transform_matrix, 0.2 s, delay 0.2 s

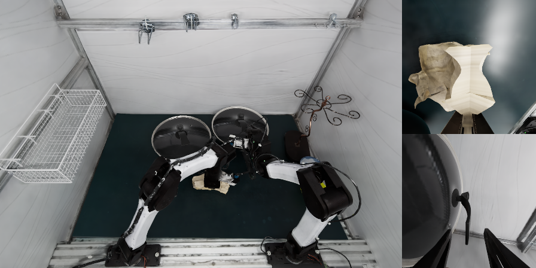R 481 -189 177, 98 0 -21, 21 1 98, 57. L 261 2 53, -5 5 -100, -100 8 5, 9. Camera -131 58 883, 64 -2 -76, -1 -100 1
right matrix: -0.005 0.207 0.978 0.481 1.000 0.009 0.003 -0.189 -0.008 0.978 -0.207 0.177; gripper: 0.057
left matrix: -0.083 -0.995 -0.049 0.261 -0.996 0.081 0.046 0.002 -0.042 0.052 -0.998 0.053; gripper: 0.009

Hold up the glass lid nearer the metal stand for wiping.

right matrix: 0.022 0.202 0.979 0.519 1.000 0.000 -0.023 -0.175 -0.005 0.979 -0.202 0.172; gripper: 0.056
left matrix: -0.060 -0.995 0.075 0.260 -0.994 0.053 -0.092 0.008 0.088 -0.080 -0.993 0.140; gripper: 0.000
